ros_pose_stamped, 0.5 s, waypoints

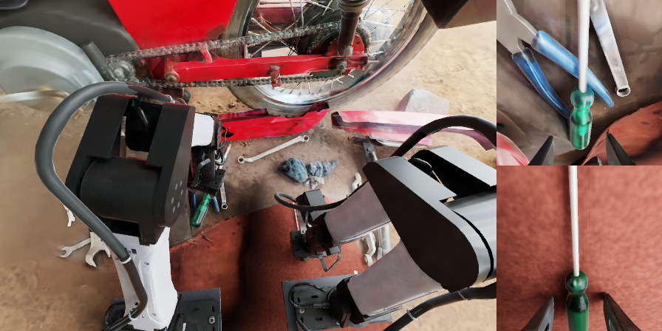R 129 -156 25, -3 0 -100, -3 -100 0, 43. L 296 114 80, -21 8 -97, -36 -93 0, 44. Camera 72 43 703, 44 -9 -90, -9 -99 6
right_pose: {position: {x: 0.1291, y: -0.1561, z: 0.0250}, orientation: {x: -1.000, y: 0.015, z: 0.014, w: 0.001}}
right_gripper: {position: 0.0433}
left_pose: {position: {x: 0.2963, y: 0.1136, z: 0.0800}, orientation: {x: -0.977, y: 0.181, z: 0.111, w: 0.020}}
left_gripper: {position: 0.0440}

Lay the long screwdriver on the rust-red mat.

right_pose: {position: {x: 0.1727, y: -0.1656, z: 0.0860}, orientation: {x: -1.000, y: -0.024, z: 0.006, w: -0.002}}
right_gripper: {position: 0.0441}
left_pose: {position: {x: 0.2911, y: 0.1145, z: 0.0487}, orientation: {x: -0.977, y: 0.182, z: 0.110, w: 0.017}}
left_gripper: {position: 0.0435}
